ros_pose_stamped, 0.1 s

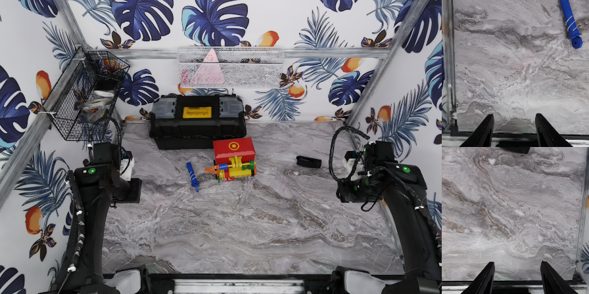R 246 -336 210, 32 -3 -95, 2 -100 4, 53. L 238 340 216, 34 3 -94, 3 -100 -2, 48. Camera -122 54 900, 63 1 -78, 1 -100 0
right_pose: {position: {x: 0.2458, y: -0.3361, z: 0.2103}, orientation: {x: 0.986, y: 0.013, z: 0.164, w: 0.017}}
right_gripper: {position: 0.0525}
left_pose: {position: {x: 0.2380, y: 0.3397, z: 0.2158}, orientation: {x: -0.984, y: -0.014, z: -0.174, w: 0.014}}
left_gripper: {position: 0.0481}

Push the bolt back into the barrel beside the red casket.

right_pose: {position: {x: 0.2388, y: -0.3297, z: 0.2172}, orientation: {x: 0.987, y: 0.006, z: 0.163, w: 0.000}}
right_gripper: {position: 0.0521}
left_pose: {position: {x: 0.2338, y: 0.3348, z: 0.2179}, orientation: {x: -0.986, y: -0.006, z: -0.165, w: 0.003}}
left_gripper: {position: 0.0480}
